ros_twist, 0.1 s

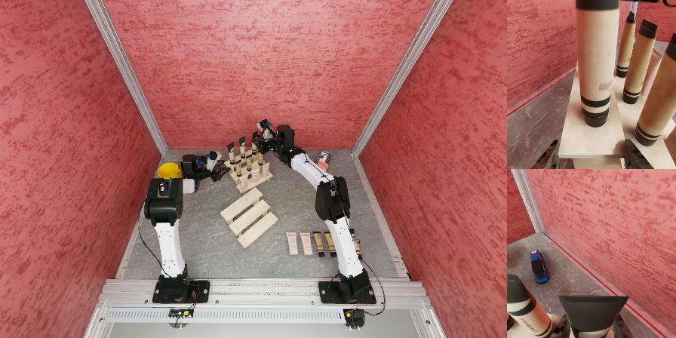R 614 32 216, 64 71 -29, 74 -67 -2, 35. L 525 179 118, 54 -81 -20, -83 -55 0, 51. Camera -120 50 894, 63 -1 -78, 0 -100 1

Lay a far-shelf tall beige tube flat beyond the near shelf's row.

right_twist: {linear: {x: 0.001, y: -0.001, z: -0.006}, angular: {x: 0.00, y: 0.00, z: 0.00}}
right_gripper: {position: 0.026}
left_twist: {linear: {x: 0.000, y: 0.000, z: 0.000}, angular: {x: 0.00, y: 0.00, z: 0.00}}
left_gripper: {position: 0.043}
